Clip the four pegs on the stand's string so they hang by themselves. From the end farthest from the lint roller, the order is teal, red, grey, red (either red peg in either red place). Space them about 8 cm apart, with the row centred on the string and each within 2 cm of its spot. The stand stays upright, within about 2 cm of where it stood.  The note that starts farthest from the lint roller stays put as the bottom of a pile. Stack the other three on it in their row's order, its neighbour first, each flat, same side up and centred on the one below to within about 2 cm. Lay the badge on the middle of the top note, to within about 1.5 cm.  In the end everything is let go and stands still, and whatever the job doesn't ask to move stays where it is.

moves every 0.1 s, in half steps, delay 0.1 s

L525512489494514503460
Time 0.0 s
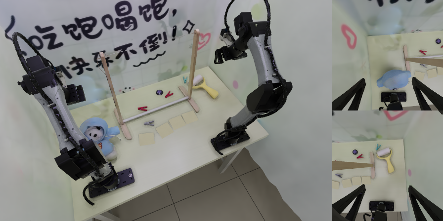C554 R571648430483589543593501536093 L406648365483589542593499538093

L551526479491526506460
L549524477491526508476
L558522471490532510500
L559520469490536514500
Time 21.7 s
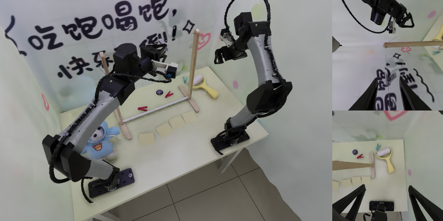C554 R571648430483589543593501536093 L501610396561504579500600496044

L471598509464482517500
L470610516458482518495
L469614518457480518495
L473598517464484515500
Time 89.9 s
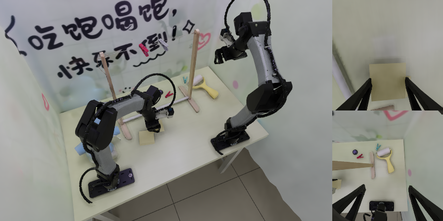C554 R571648430483589543593501536093 L489709370525597505525498403066

L459474473512514486490
L460480473510512486490
L472488479510512488490
L488490488510512486490
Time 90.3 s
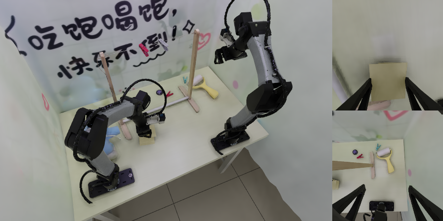C554 R571648430483589543593501536093 L480711364526597504522499403066

L495494493510510486490
L498490498510508486490
L503480506512506488490
L510478510514506487490
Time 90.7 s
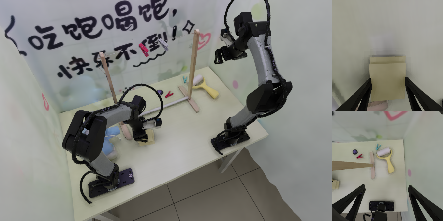C554 R571648430483589543593501536093 L476716361526597502519497402066

L513480514512504488490
L512484512512504488490
L512484512510502488490
L512486510508502488490
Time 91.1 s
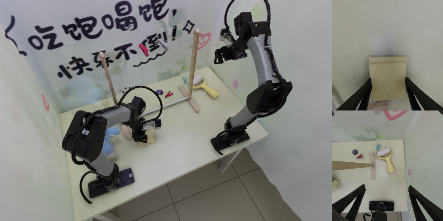C554 R571648430483589543593501536093 L476717361527596504518499402066

L512490510508502488490
L512490510508502488490
L512488510508502490490
L512488510506504491490
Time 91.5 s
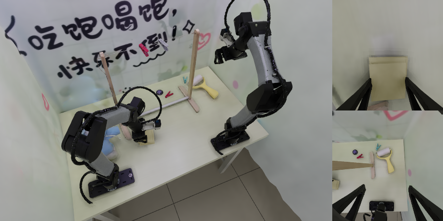C554 R571648430483589543593501536093 L476717361528596505519500402066

L512488510506502491490
L510488510507502493490
L512488510506502491490
L510488510506502491490
L510488510507502493490
L512488510507502493490
L512480510507502493490
L510472512506502491490
L510464512506502491490
L510456510507502493490
L512456510506504491490
L512456512508502490490
L513458514508502490490
L513460514508502490490
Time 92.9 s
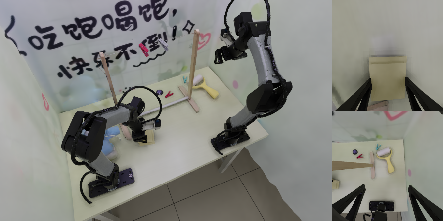C554 R571648430483589543593501536093 L476717361528596504519499402066

L513460514508502490490
L513460516510502490490
L512464512508502490490
L510476508505502493490
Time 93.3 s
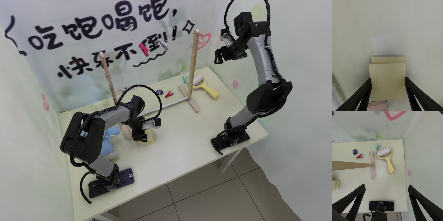C554 R571648430483589543593501536093 L476714362529595506518501402066

L504492501
hold
hold
hold
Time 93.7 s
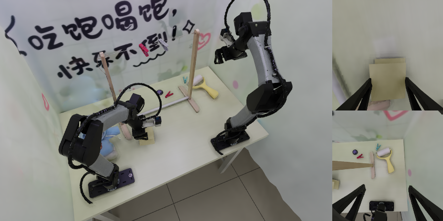C554 R571648430483589543593501536093 L478711362532595507517502402066

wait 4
L502510500
L502516500
L504520499
L502526500
L502528498
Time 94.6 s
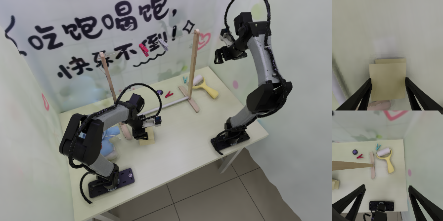C554 R571648430483589543593501536093 L478712363532594508517502402066

L502526498
L502522498
L502516498
L501512496
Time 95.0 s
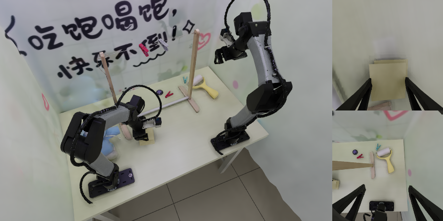C554 R571648430483589543593501536093 L478715363532594507517502402066

L501510496
L501510494
L499510496
L499506496
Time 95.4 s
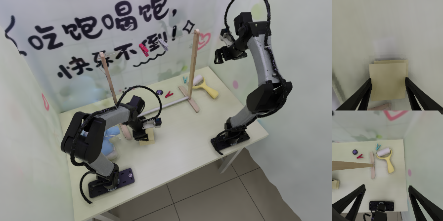C554 R571648430483589543593501536093 L478715363532594508517502402066

hold
hold
hold
R484510477498506498466 L500500500500500500515
